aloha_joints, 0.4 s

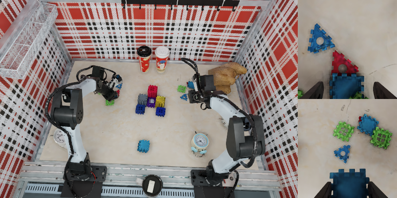R joints 8 92 59 -20 -3 -3, 408 -233 107, 59 15 -80, 22 -98 -2, 49. L joints -3 115 77 -28 18 43, 452 227 35, 36 -34 -87, -75 -66 -5, 65. Camera -169 -8 942, 54 2 -84, 4 -100 0
[-0.047, 2.013, 1.341, -0.487, 0.322, 0.743, 0.70, 0.144, 1.605, 1.032, -0.350, -0.057, -0.051, 0.53]

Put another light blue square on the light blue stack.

[-0.040, 2.060, 1.324, -0.421, 0.336, 0.744, 0.71, 0.230, 1.451, 0.879, -0.393, -0.178, -0.229, 0.40]
